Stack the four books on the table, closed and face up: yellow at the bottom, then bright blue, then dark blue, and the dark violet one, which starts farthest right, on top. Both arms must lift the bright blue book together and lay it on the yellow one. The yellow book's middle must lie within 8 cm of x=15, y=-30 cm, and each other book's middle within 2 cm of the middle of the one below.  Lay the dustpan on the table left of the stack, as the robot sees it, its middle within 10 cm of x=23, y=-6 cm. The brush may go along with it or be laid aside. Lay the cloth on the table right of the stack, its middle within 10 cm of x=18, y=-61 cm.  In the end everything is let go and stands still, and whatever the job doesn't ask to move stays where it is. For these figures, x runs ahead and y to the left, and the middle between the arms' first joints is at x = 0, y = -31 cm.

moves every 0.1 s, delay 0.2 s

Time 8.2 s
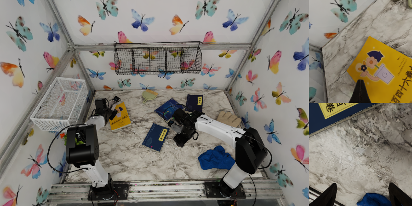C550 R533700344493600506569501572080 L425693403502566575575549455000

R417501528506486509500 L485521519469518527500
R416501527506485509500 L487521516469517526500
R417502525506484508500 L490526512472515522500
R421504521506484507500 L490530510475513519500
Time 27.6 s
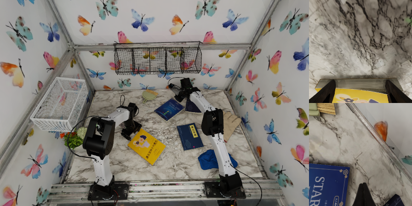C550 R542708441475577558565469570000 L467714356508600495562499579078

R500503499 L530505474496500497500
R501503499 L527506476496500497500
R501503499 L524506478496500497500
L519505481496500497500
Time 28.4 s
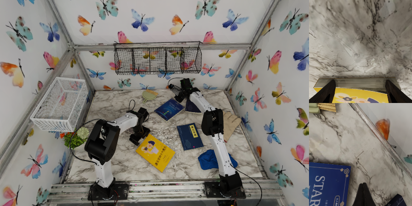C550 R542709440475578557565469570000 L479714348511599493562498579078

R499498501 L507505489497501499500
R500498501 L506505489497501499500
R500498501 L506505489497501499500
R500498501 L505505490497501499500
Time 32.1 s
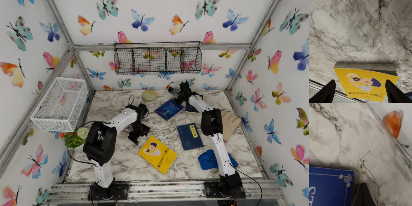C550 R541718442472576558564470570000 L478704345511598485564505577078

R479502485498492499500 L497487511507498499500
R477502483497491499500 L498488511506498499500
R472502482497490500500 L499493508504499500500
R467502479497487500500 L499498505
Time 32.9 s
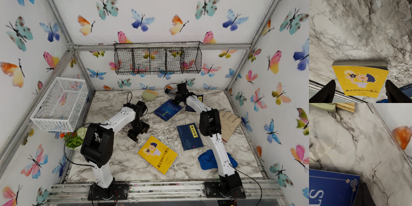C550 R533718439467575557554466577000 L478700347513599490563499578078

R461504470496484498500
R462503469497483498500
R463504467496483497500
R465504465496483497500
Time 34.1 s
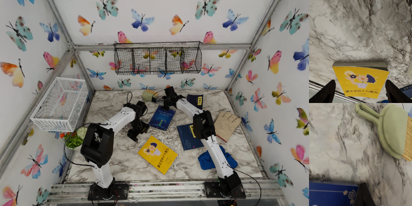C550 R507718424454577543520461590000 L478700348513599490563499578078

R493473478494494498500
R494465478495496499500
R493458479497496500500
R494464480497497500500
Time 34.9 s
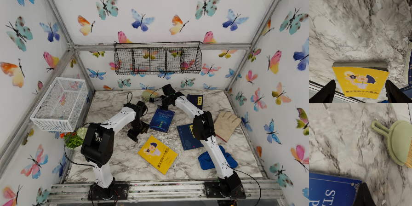C550 R505710417454581536513466593000 L478700348513599490563500578078

R496478492
R496478493
R495478493
R495479495
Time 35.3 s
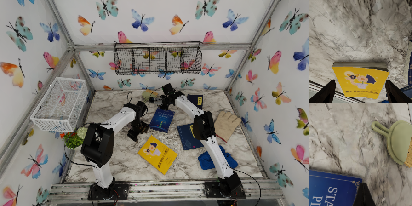C550 R506710416455582535513467594000 L478700348513599490563500578078

R496485496
R499495498
R501504499
R502508500
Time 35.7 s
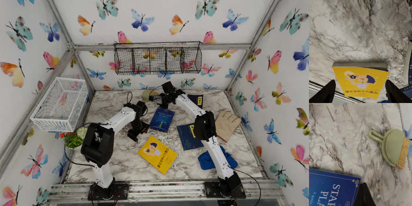C550 R504702415452580537512465593000 L478700348513599490563500578078

R502507500
R502507500
R501507500
R501507500
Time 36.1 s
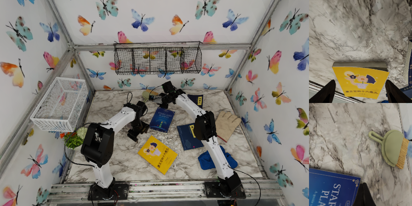C550 R504703415452580536512465593000 L478700348513599490563500578078

R501506501
R501506500
R501506500
R504506498497505501540 L502500504502503499495
R506505495495509502540 L503499509503506498495
R511501489490520506540 L506498520507514497500
R515483488490529510536 L509498529509520495500
R517468488490538513527 L512498538512527494500
R517461490490543515510 L513498544514532493500
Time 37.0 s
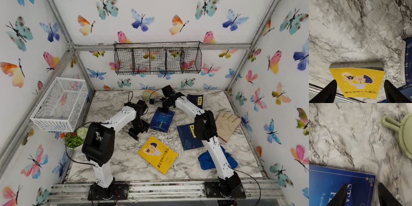C550 R508713408457586529525481595065 L480700352514599494569495572074

R517466490489546515500 L515497546516536492500
R518475487486547515500 L516496547517538492500
R519482484484547514500 L516495546517539491500
R520484483483548514500 L517495547518540491500
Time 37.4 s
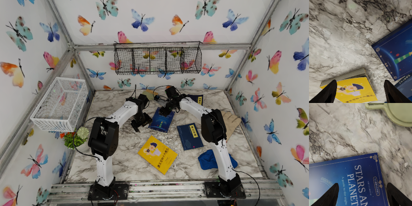C550 R514706402461586533563498578074 L484700367520598502586481547074

R520483482483548514500 L517496546517540491500
R521482481484548514500 L518495546518540491500
R522483479483548514500 L519496543517539491500
R523484478482548513500 L518496538516537492500
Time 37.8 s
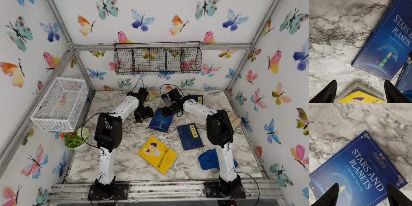C550 R520705395466588532589520541074 L488699383530595509595470510074

R523486480482546512500 L518502530513533493500
R523489481483544511500 L519508522511529493500
R518498484486537509500 L518515512507522495500
R513505488488532507500 L517518506505517495500
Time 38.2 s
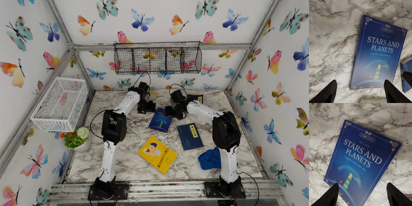C550 R525702387468590529594535496074 L493699395539591512591465476074

R506511496492523505500 L516515503504512496500
R501513502496517503500 L516510503504508496500
R498511506499511502500 L513506502504506496500
R498513507500507500500 L513507500503505496500
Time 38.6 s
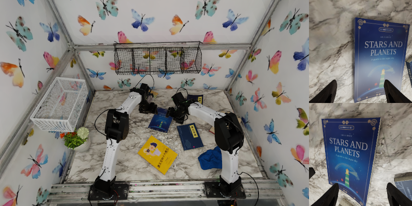C550 R527705383469592526587538469074 L495705396541591509587464466074

R500513506500504499500 L512508498502505497500
R501513504500503498500 L511506498501504497500
R501509504 L510504498501504497500
R501507503 L509504498501503497500
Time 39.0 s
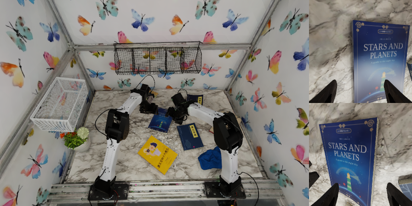C550 R526707385469591527585539464074 L496706397542590510586464465074

R502508502 L508504498501503497500
R502508502 L508504498501503497500
R502508502 L508502498501503497500
R502507501 L507501498501503498500
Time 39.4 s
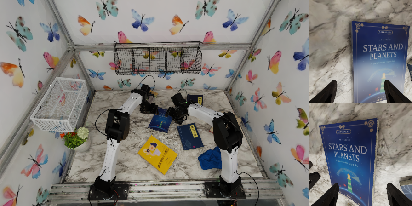C550 R526707385469591527584540463074 L497707397542590510586464464074

R502505501 L505499499501503498500
R501502500 L503499499
hold
hold
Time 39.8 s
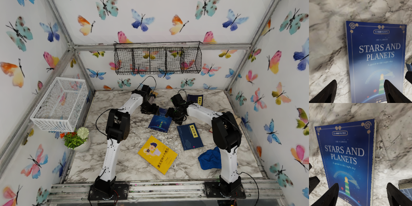C550 R527709385471592528585538463074 L499707396545589510584462462074

hold
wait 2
R495503502 L502505499
R492507504 L506510498
R490512505 L508513497
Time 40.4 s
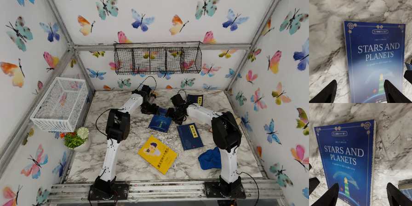C550 R527709385471592528585538463074 L499707396545589509584462461074

R489512507 L510513498
R491506509 L509511500
R492500510503500502500 L506509502
R494496510504500502500 L503507503
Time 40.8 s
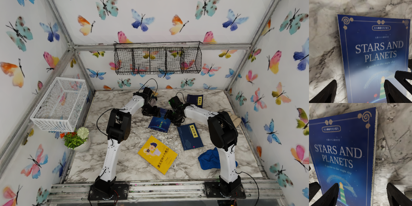C550 R525716385473593525586535462074 L501712394545589508583462460074

R494497509503500502500 L502506502500497501500
R495498507 L501505501499497501500
R496498506 L500505501
R497498505 L499505501
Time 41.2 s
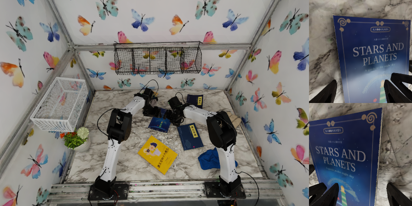C550 R524716386472592527585537463074 L502712395545589509583461460074

R497498505 L499505501
R497498505 L499505501
R497498505 L499504501
R497498504 L499504501
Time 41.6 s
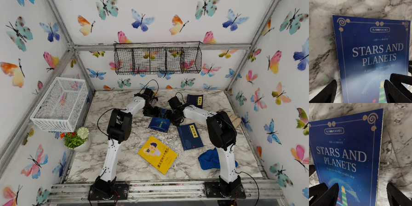C550 R524716386471592527585537463074 L502712395546589509584461461074

R498498503 L499504501
R499498502 L499502501
R499498501
hold
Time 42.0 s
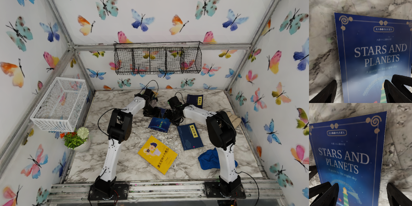C550 R523715387471592528585538463074 L502714395545589509584462462074

hold
hold
R498500501500500500468 L502501500501500500467
R495501501500500500468 L504502499501500500467
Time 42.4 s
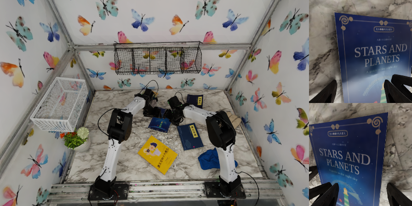C550 R523715387471592528585538463074 L502714395545589509584462462074

R493503502500500500483 L507503498501500500483
R486499505501499503500 L514502494499502497500
R487498505502499503500 L514500493499502497500
R487497504502499504500 L514499493499503496500
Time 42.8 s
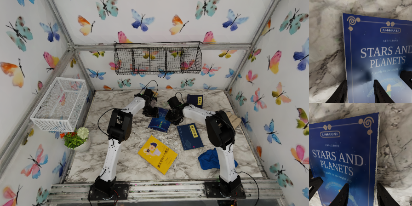C550 R524717387475593527586534461043 L501714396541590512587466463042

R487495504503498504500 L514498492498503496500
R487494504503498504500 L514497492498503496500
R487494504503498504500 L514496492498503496500
R487493504503498504500 L514495492498503496500
R487494504503498504500 L514495492498503496500
R487493504503498505500 L514496492498503496500
R487493504503498505500 L514496492498503496500
R487494504503498505500 L514495492498503496500
R487494504503498504500 L514496492498503496500
R487494504503498504500 L513496493499503496500
R488494504503498504500 L513496493499503496500
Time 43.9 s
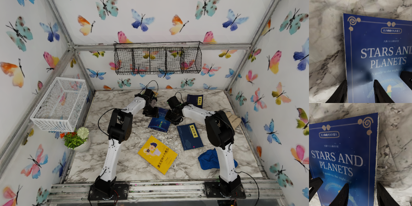C550 R524717387475593526586534461043 L501715396540591512587466464042

R488494504502498504500 L513496493499503496500
R488494504502499504500 L512496493499502496500
R488494504502499504500 L512496493499502496500
R488494504503499504500 L512496493499502496500
R488494504503498505500 L512496493499503496500
R489494504503499505500 L512496493499503496500
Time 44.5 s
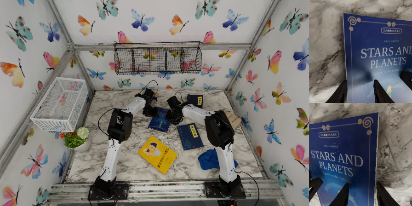C550 R524717387476593526586533461043 L501715396540591512587466464042

R489494504503498505500 L512496493499503496500
R488494504503498505500 L512496493499503496500
R489494504503498505500 L512496493499503496500
R488494504503498505500 L512496493499503496500
R492489501503498505500 L508491493499502496500
R495484498503498505500 L504487492499502496500
R497477493503498505500 L501480489499502496500
R500470487503497505500 L497473486499502496500
R499464479503497504500 L495467478499501496500
R500459476503497504500 L493460474500500496500
R500463473503497503500 L494459472502499496500
R501471470502497502500 L496461472504498495500
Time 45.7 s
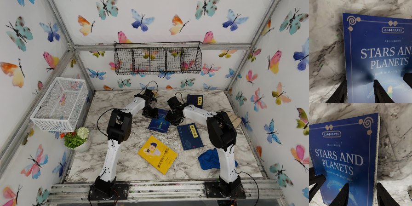C550 R523712383473593526586535464043 L499713390540591508587465465042

R501482467 L497469471505498495500
R501489466500498501500 L499475472505497495500
R501491467 L499478474506497495500
R501491470501499502500 L499477477508497495500
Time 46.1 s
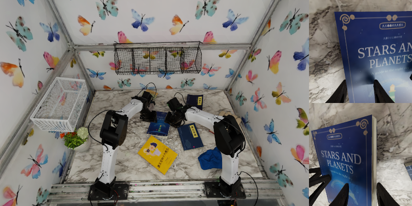C550 R521707373471592525588536468043 L497709378539592506588464468042

R500489473503499502500 L498476480509496495500
R499487475504499503500 L497476482510496495500
R498487475504499503500 L497477483510496495500
R498487476505500503500 L497479483510496495500
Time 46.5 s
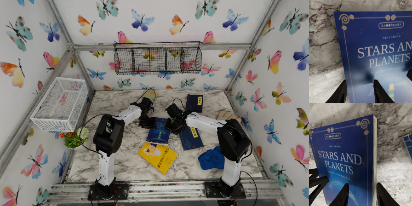C550 R521708361471593521589534470043 L496708366539592505589464471042

R498488477505500503500 L497481483509495496500
R498488478505500503500 L498481483510495495500
R498488479505500503500 L498482484510495495500
R498487479506500504500 L498482484510495495500
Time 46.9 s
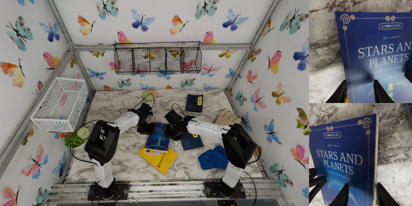C550 R519708350471594519590533473043 L494707355539592506589464473042

R498487480506501504500 L498482485510495495500
R498488480506501504500 L498483485510495495500
R497489482506501504500 L497484486510494495500
R497490482506501504500 L497485486510494495500
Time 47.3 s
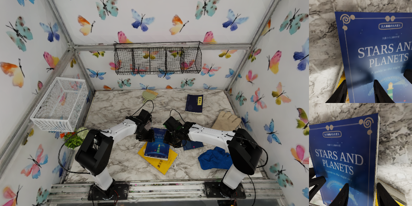C550 R517707339470594518591533477043 L493707343538592507590465475042

R498493484506502504500 L498489488510494494500
R498496486506502504500 L499492490510494494500
R499498492506503504500 L500495496510494494500
R500500497506504504500 L501497502510495494500
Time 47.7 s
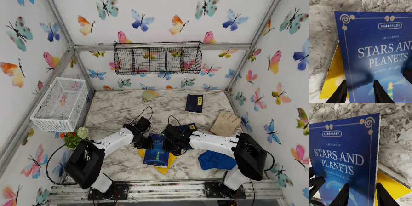C550 R516708329470594516592533481043 L491707332537592508591465478042

R500498503507504504500 L502496509511495494500
R501496506507504504500 L502494512511495494500
R501494508507504504500 L502492514511495494500
R502493510507504505500 L501492515510496495500
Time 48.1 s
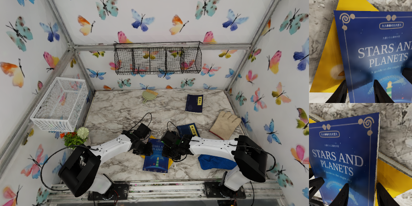C550 R515711324470594515593533482043 L490710327537592509591465479042

R502491511507504505500 L501492516509496495500
R502490511507504505500 L501492516509496495500
R501490511506504504500 L501492516509497495500
R502490511506504504500 L501492516509497495500
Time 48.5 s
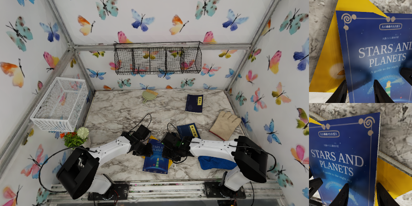C550 R515712324469594516592534481043 L490710327538592510591465480042

R502490511506504504500 L501492516509497496500
R502490511506503504500 L501492516509497496500
R501491511505503503500 L501492516508497496500
R501494509504502502500 L501492516507497497500
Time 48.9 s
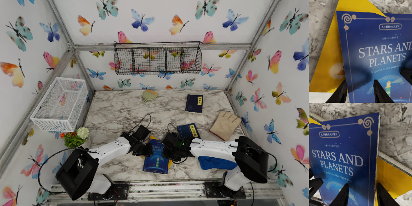C550 R515711324468593518592535481043 L490710327539591512591464479042

R501497507 L502493514506498497500
R502499504 L502494510505499498500
R502501500 L503495506503500498500
R501502498 L502497503
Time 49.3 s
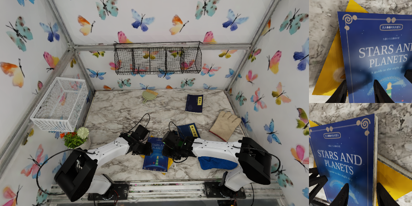C550 R515709327466591523590538481043 L490709330540590517591464480042

R501502498 L502498501
R501501498
R500501498
R500501498
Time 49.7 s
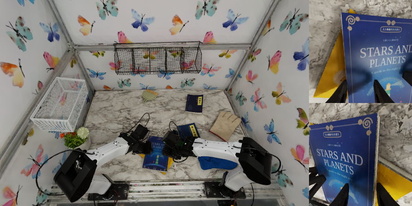C550 R515709327466591523590538480043 L490708331541590519591463479042

R501501498
R500501498
R500501498
R500501498
R507501497499500499524 L494499500499500500524
R513501496499500499524 L488499502500500500524
R517501496499500497513 L485499502500500502513
R524507494498501492500 L480504500499498506500
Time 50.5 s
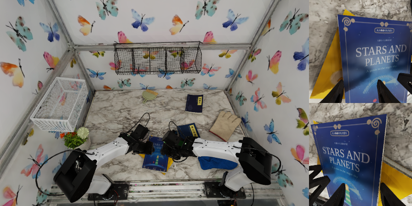C550 R512707327460589523588545482066 L493706331547587518588458477065

R528504492497501488500 L478500497497498509500
R532498492496502487500 L475492497496497510500
R539484494496501487500 L474480499496496511500
R543472497497501487500 L473474498495495511500
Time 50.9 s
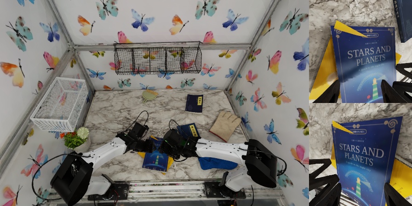C550 R512702326455586523586549484066 L493701333551584520585455474065

R558482509497498486500 L487487500493493512500
R571500516496494484500 L501502502490490513500
R587520524495490482500 L523519510488486514500
R591529525494485482500 L539530519487482514500
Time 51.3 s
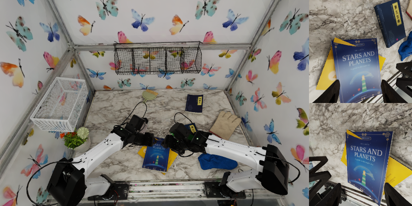C550 R520689333453584527584552485066 L496687337553581523584452474065

R591532522493481484500 L548532528488478514500
R588532518492477486500 L551529535491475512500
R581532515490475487500 L552525539494474512500
R574527515490474490500 L550526539494473512500
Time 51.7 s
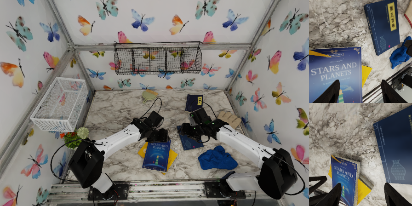C550 R547692351458586528588546491066 L518691342550585517587452486065

R558526509490476492500 L538535533495476513500
R546529501489478494500 L525546526494479514500
R525535488488482495500 L505553517494482516500
R510538480487486497500 L496553513496485517500
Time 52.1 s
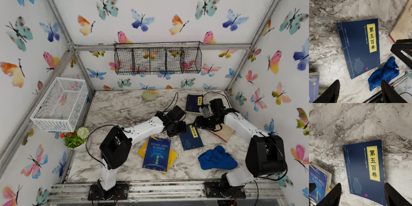C550 R569697366460589524592540506066 L543692352550584521586449500065

R502533475487491497500 L486547509497488516500
R500529475487495498500 L484540508499491515500
R500527472486498498500 L481535508500492514500
R500526471485498498500 L481532509501492514500
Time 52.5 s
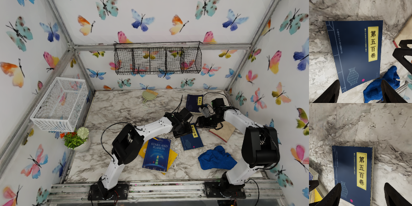C550 R570702368459589521591538516066 L548699354547586520587451508065

R501524471485499498500 L479531507500493514500
R502522471484499498500 L479531506500493515500
R502521470484499497500 L478530506500493515500
R503521469484499497500 L477530506500494515500
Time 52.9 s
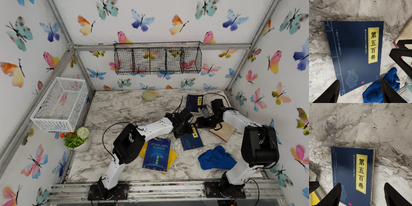C550 R569704368459588522591538517066 L548700354547586521586450508065

R503521469484499497500 L476531506500494515500
R504519470485500497500 L476531506500494515500
R504513475487500498500 L477528505500494514500
R503507481490500498500 L480520504500495512500
